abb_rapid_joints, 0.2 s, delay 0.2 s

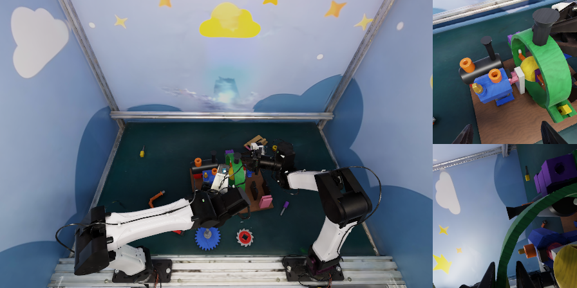R joints 16 105 48 47 -59 95, 376 -47 178, 26 96 -8, -24 -2 -97, 21. L joints -68 81 64 -42 -48 -41, 232 41 205, 82 -6 -57, -17 -98 -14, 67. Camera -132 60 879, 64 -2 -77, -1 -100 2
T_ROB_R: MoveAbsJ [16.4,104.8,47.9,47.3,-58.5,95.4], vmax, fine, tool0;
T_ROB_R: g_MoveTo 20.7;
T_ROB_L: MoveAbsJ [-68.4,81.2,64.2,-41.7,-47.9,-41.4], vmax, fine, tool0;
T_ROB_L: g_MoveTo 66.5;

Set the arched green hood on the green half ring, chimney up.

T_ROB_R: MoveAbsJ [13.1,101.9,45.8,43.2,-62.0,93.5], vmax, fine, tool0;
T_ROB_R: g_MoveTo 21.7;
T_ROB_L: MoveAbsJ [-40.9,84.1,77.6,-56.9,-28.3,-20.2], vmax, fine, tool0;
T_ROB_L: g_MoveTo 59.8;
